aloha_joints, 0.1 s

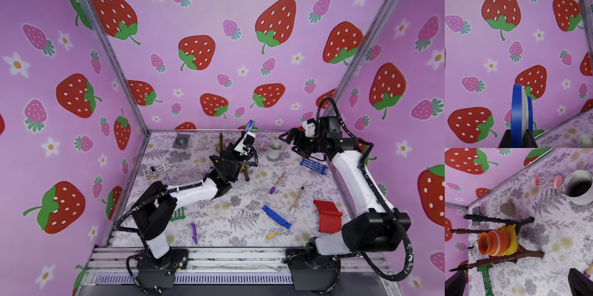R joints -1 83 84 -47 -30 32, 391 -226 295, 62 49 -62, -9 -74 -67, 93. L joints -50 99 63 50 -28 27, 389 -38 346, 91 -37 21, -29 -90 -33, 12. Camera -124 55 882, 64 0 -77, 0 -100 -1
[-0.864, 1.728, 1.106, 0.871, -0.490, 0.471, 0.13, -0.011, 1.457, 1.473, -0.817, -0.524, 0.554, 0.99]

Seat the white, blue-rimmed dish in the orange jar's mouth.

[-0.875, 1.702, 1.115, 0.793, -0.556, 0.696, 0.00, -0.036, 1.414, 1.431, -0.878, -0.447, 0.379, 0.99]
